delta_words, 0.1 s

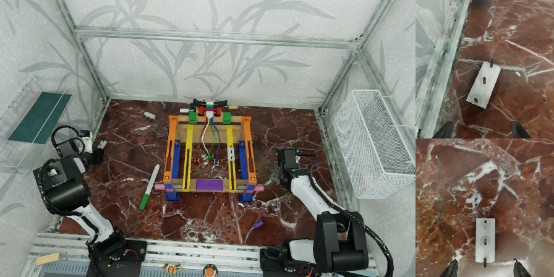R 314 897 439, 23 86 45, 88 1 -47, 49. L -492 921 566, -4 67 74, 100 -1 7, 54. Camera 967, 0 82 57, 100 0 0

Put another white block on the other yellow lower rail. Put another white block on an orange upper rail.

R left 5 down 5 near 10 tipnear 1 ccw 1 open 1 L left 1 up 6 away 5 tipaway 2 cw 1 open 1
